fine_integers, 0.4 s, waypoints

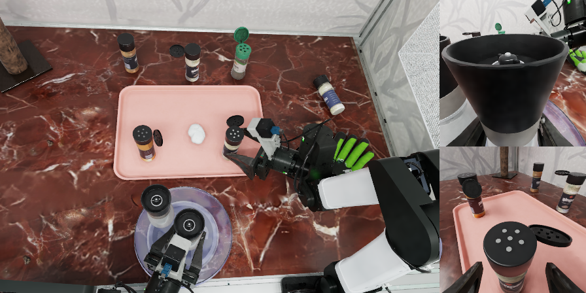R 324 -126 71, 50 82 -29, 85 -52 1, 70. L 125 -9 77, 89 -44 -10, -44 -90 0, 52. Camera 7 -1 711, 43 -11 -89, -6 -99 10
32411,-12616,7122,-18600,-10548,-13937,6991,12546,-948,7746,20719,-4799,18811,5154

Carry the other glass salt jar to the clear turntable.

32985,-11152,6372,-18564,-10556,-13781,871,12645,-842,7464,20818,-4951,18839,6258
